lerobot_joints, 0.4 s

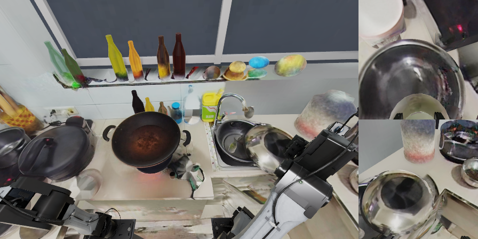R joints -50 48 84 -61 1 0, 144 -453 399, 57 -70 -43, -77 -64 0, 69. L joints 85 91 75 -30 8 11, 65 718 190, 20 66 -72, 94 -33 -3, 29. Camera -104 -49 812, 69 1 -72, -1 -100 -3
{"right_j1.pos": -50.0, "right_j2.pos": 48.1, "right_j3.pos": 84.0, "right_j4.pos": -61.4, "right_j5.pos": 0.6, "right_j6.pos": 0.0, "right_grip.pos": 75, "left_j1.pos": 84.6, "left_j2.pos": 91.2, "left_j3.pos": 74.6, "left_j4.pos": -30.2, "left_j5.pos": 7.8, "left_j6.pos": 11.4, "left_grip.pos": 31}

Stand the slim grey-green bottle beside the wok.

{"right_j1.pos": -50.0, "right_j2.pos": 48.1, "right_j3.pos": 84.0, "right_j4.pos": -61.4, "right_j5.pos": 0.6, "right_j6.pos": 0.0, "right_grip.pos": 75, "left_j1.pos": 85.0, "left_j2.pos": 78.5, "left_j3.pos": 81.7, "left_j4.pos": -49.1, "left_j5.pos": 13.8, "left_j6.pos": 20.4, "left_grip.pos": 16}
